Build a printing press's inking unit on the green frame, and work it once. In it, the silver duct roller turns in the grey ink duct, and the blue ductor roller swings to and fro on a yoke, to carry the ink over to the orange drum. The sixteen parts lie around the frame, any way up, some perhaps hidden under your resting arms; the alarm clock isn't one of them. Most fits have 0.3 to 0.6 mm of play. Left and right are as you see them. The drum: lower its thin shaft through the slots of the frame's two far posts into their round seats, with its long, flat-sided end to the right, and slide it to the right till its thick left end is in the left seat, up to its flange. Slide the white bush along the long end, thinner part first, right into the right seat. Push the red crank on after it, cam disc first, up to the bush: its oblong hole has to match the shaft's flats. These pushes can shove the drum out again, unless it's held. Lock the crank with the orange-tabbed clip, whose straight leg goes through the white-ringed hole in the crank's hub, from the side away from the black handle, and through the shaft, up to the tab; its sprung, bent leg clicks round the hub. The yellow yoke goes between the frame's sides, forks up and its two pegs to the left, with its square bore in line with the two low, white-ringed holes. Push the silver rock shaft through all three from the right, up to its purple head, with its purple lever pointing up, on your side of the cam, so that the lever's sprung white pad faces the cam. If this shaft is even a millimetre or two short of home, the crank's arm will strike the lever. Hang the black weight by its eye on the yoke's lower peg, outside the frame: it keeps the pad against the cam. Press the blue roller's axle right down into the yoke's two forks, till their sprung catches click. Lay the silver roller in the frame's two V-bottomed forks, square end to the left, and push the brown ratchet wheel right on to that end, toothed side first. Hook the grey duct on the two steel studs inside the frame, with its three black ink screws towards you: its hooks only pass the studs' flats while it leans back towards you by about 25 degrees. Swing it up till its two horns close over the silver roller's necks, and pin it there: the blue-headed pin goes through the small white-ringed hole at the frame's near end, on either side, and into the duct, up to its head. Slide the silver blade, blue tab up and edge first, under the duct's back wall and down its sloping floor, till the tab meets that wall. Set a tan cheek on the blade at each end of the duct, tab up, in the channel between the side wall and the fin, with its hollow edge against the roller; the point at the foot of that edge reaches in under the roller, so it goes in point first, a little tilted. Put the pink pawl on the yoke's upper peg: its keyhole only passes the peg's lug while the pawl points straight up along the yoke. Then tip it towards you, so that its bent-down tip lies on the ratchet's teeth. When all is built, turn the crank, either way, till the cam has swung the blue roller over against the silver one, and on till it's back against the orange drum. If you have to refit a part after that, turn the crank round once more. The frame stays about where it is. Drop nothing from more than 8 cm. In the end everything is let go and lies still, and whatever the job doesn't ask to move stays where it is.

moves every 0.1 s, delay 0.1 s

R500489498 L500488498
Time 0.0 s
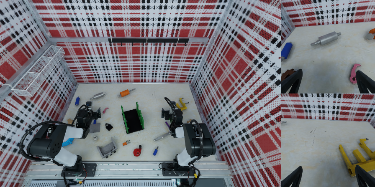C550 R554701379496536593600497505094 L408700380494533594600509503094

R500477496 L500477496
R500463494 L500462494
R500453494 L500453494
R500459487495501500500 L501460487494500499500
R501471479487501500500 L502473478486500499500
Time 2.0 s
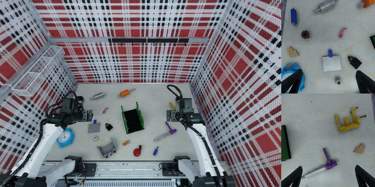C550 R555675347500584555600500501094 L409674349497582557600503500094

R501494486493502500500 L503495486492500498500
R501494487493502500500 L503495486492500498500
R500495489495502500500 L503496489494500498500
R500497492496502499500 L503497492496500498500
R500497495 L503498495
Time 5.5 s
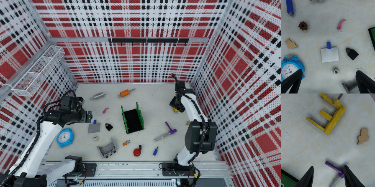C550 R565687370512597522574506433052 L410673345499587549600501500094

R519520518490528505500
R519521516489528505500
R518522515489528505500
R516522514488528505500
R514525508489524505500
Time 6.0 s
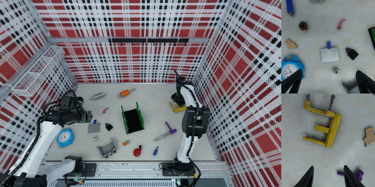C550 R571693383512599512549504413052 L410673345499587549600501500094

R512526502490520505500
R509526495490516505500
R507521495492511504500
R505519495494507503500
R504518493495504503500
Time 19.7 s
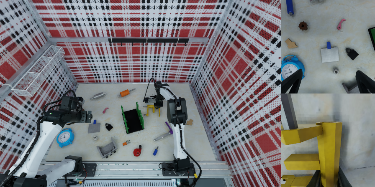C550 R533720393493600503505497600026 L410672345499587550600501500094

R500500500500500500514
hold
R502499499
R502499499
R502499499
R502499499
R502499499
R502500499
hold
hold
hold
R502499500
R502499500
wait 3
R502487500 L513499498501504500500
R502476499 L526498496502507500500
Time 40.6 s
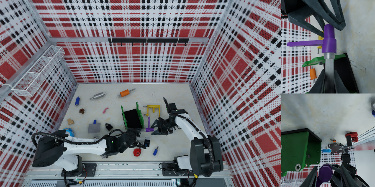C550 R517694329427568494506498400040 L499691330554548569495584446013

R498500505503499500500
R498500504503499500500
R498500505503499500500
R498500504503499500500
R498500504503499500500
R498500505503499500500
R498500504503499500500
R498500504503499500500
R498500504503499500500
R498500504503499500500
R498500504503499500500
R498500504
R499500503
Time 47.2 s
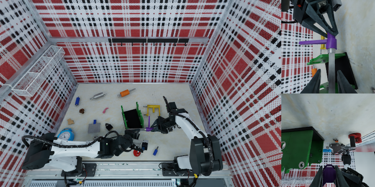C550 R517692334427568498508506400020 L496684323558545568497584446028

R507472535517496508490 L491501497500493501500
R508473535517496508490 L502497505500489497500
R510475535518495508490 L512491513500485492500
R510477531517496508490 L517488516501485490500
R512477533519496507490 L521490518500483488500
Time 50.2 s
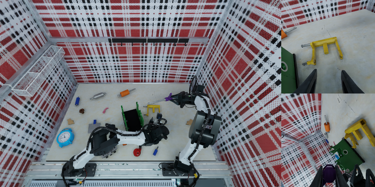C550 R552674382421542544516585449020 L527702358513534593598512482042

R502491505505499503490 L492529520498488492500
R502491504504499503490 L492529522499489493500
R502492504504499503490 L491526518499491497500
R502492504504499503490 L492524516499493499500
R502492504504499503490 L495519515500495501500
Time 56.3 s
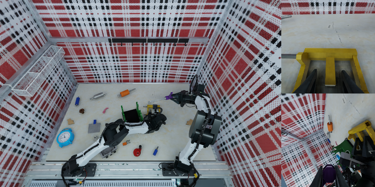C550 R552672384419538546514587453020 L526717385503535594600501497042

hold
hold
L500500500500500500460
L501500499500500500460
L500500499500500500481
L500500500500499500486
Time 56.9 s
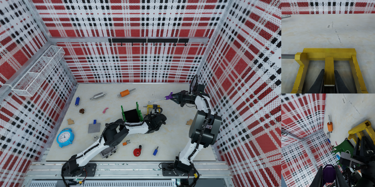C550 R552672384419538546514587453020 L526717385503535594600501496016

L500500500500499500485
L500500499500499500485
hold
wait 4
L498501500
L498500500
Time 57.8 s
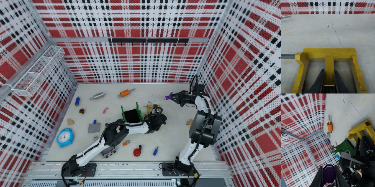C550 R552672384419538546514587453020 L527717385503535594600500496016

L498500500
hold
hold
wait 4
L499491494
L500482489
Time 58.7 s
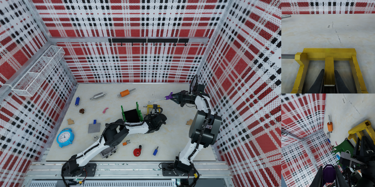C550 R552672384419538546514587453020 L526717385502535594600501497016

L502479476
L505476463
L508471454
L510467450
L506468466
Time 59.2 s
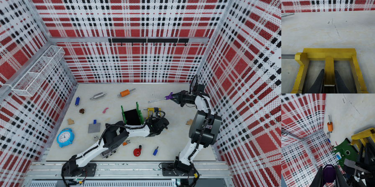C550 R552672384419538546514587453020 L528716372502537593600504496016

L505456477501502495490
L506445485501502492490
L508435487501503491490
L509441490501503490490
L512441487500505490490
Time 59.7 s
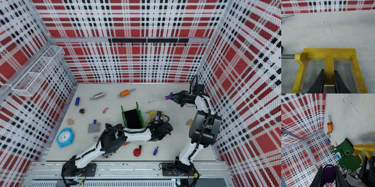C550 R552672384419538546514587453020 L530707365505538592600502494016

L516440482499507490490
L519435479498509489490
L517439484498508489490
L514435483498508488490
L511434481497508488490
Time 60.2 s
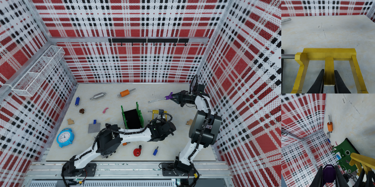C550 R552672384419538546514587453020 L535696359513541590599496487016

L510432478496509488490
L510439481497508489490
L506438478495508488490
L501438476493508489490
L498436473492508489490
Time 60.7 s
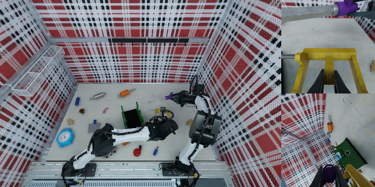C550 R552672384419538546514587453020 L537684352522546586598489481016

L499442478494507490490
L489444478491505490490
L479449478487504492490
L477456481487503493490
L469460487485500494490
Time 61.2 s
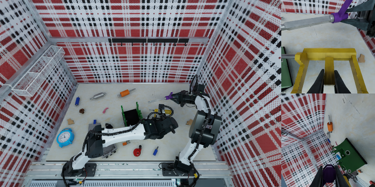C550 R552672384419538546514587453020 L533672345527555579596482479016

L460467492483497495490
L467475495487497496490
R499511500 L461481501487494497490
R497521501 L459483504488492498490
R497526501 L458484504488491498490
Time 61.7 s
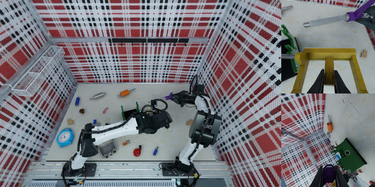C550 R552675383419538545514587452020 L521670345521568570598481490016

R496532505 L455481506488490498490
R496537508 L454479507489489497490
R494545509 L453479507490489497490
R495538509 L465479503493492497490
R495541510 L465479501493492497490
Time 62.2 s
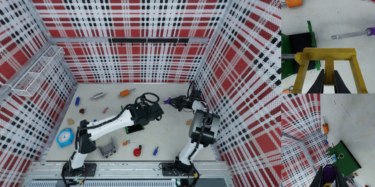C550 R550687382419537546513587452020 L505670351507578562599485508016

R495541511 L464480501493491498490
R494544510 L461481502493490498490
R494542509 L463479502494491497490
R493535508 L467481501496492497490
R493528507 L474483498497495497490
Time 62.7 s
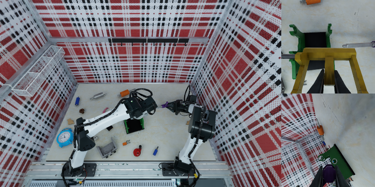C550 R548699383419536545513587453020 L493670354497583556597489522016

R492525506 L478486497498496497490
R493524505 L480489496498497497490
R495523505 L482491496498497498490
R494519504498501498490 L487493496498499497490
R493517503497501498490 L491494496499500497490
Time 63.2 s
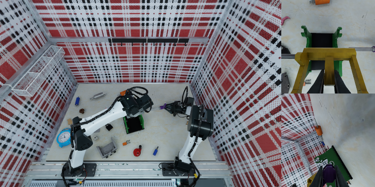C550 R546703383418535546513588455020 L488670355493584554596490528016

R491515502497501498490 L492496496499501497490
R491515501497502498490 L495495497500501496490
R494514502497502498490 L496492497501501495490
R497511503498502498490 L497488498502501495490
R500508505498502498490 L497486498502501495490
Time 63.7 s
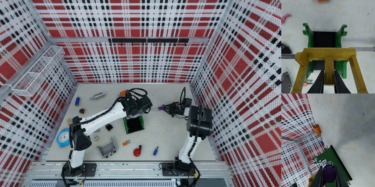C550 R543705382418535545513588454020 L487673354492585552596492528016

R500509505498502498490 L497484498502501495490
R500509505498502498490 L496485497501501496490
R500509505498502498490 L496486497501501496490
R500509504498502498490 L495486497501501496490
R500509504498502498490 L495485497501501496490
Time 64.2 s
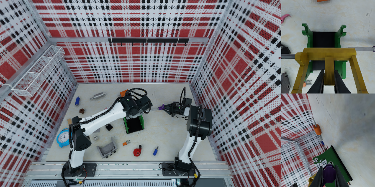C550 R543705383418535545513588454020 L487673354493585553596491528016

R500509504498502498490 L495486497501501496490
R500509504498502497490 L496486497501501496490
R500509504498502497490 L496486497501501496490
R500509504499502497490 L496486497501501496490
R500509504499502498490 L495486497501501496490
R499509504499502498490 L495486497501501496490
R499509503498502498490 L496487498501501497490
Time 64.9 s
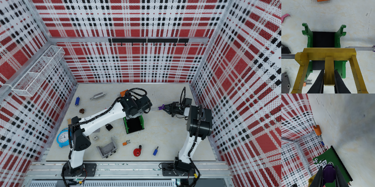C550 R543705383418535545513588454020 L487672354494585553595489528016

R499509503498501498490 L497490498
R499509503498501498490 L498493499
R499509503498501498490 L498493499
R499509503498501498490 L498493498
R499509503498501498490 L498493499
R499509503498501498490 L498493499
R500508503498501498490 L498493499
R500507503 L498493499
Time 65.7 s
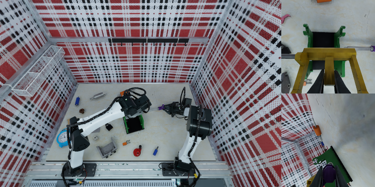C550 R543706383419536545513588454020 L487671354494585553595489528016

R501505503 L498493499
R501503503 L498493499
R501503502 L497490498501501498490
R501502502 L496487498501501497490
R500503502 L497491498
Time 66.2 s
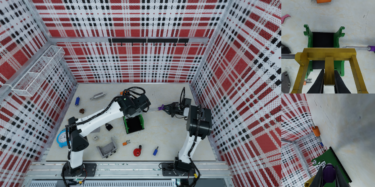C550 R543706383419537545514587453020 L486668354497584554595486528016

R501503502 L498496499
R501502502 L500504500
R500503502 L502510500499500503490
R500502502 L502512501499500503490
R500503502 L503511501499500503490
R501503502 L503511501499500503490
R501502502 L502511501499500503490
R501502502 L502511501499500503490
R501503502 L503511501499500503490
R501502502 L503511501499500503490
R501502502 L503511501499500503490
R501502502 L503511501499500503490
R501503502 L503511501499500503490
R501502502 L502511501499500503490
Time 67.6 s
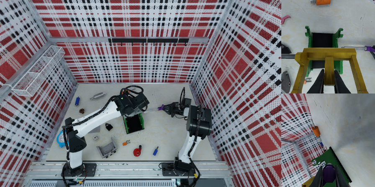C550 R543707383419537545514587453020 L486667353498584554595484528016

R501502502 L502509501
R501501502 L501506501
R501501502 L500504500
R501501502 L500503500
R500501502 L500503500
R500500502 L500503501
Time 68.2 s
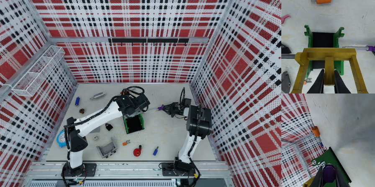C550 R543707383419538545514587452020 L486669354497584553595486528016

L500503501
L500503501
L500503500
L500503500
L500503500
L500503501
L500503501
L500503501
L500502501
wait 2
L500504501
L500507501
L500509501
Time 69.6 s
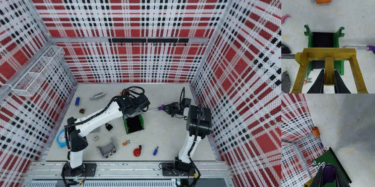C550 R543707384419538545514587452020 L486670354496585553595487528016

L500510501499500500490
L500508502
L501506502
L501507501
L501506501
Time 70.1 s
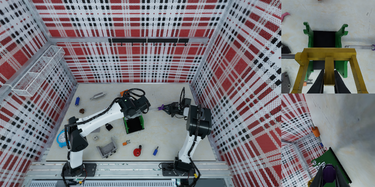C550 R543707384419538545514587452020 L486674353495585552595489528016

L501505501
L501503501500500497490
L501502502500500496490
L500502501500500496490
L498500500500500497490
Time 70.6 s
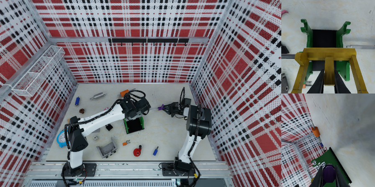C550 R543707384419538545514587452020 L486679354494585552595490528016

L496497499500500497490
L494497498
L493496498
L491496497
L489496497
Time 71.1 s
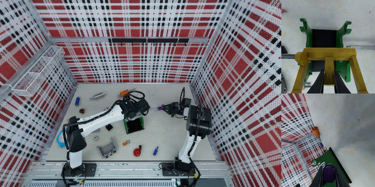C550 R543707384419538545514587452020 L486679354496585553595488528016

L489498497497500500490
L490499498496500502490
L492501498495501503490
L493502498494501504490
L495505499493501505490
